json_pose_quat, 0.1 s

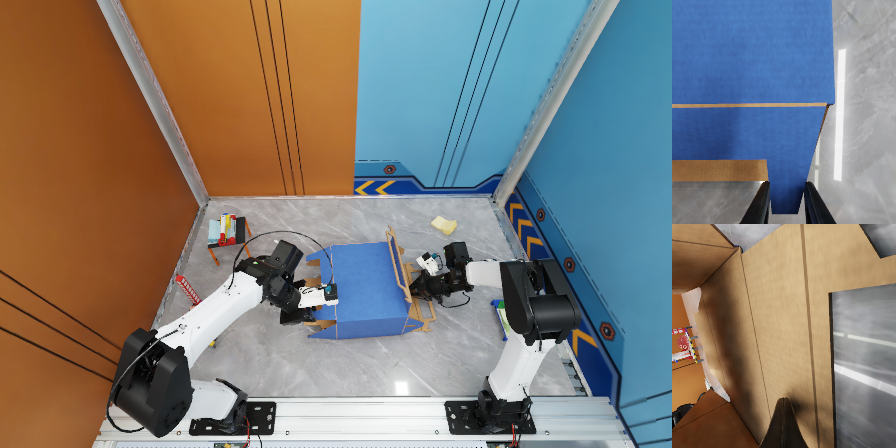R 328 -158 14, 13 75 -64, -7 -64 -77, 0. L 211 120 117, 1 -47 -88, -100 -4 1, 25. Camera -135 49 875, 65 1 -76, 0 -100 -1
{"right": {"position": [0.328, -0.158, 0.014], "rotation": [0.420, -0.904, 0.062, -0.045], "gripper": 0.000}, "left": {"position": [0.211, 0.120, 0.117], "rotation": [0.170, 0.700, -0.672, 0.172], "gripper": 0.025}}

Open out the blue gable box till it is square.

{"right": {"position": [0.323, -0.164, 0.007], "rotation": [0.398, -0.914, 0.075, -0.035]}, "left": {"position": [0.214, 0.120, 0.117], "rotation": [0.166, 0.701, -0.670, 0.177], "gripper": 0.048}}
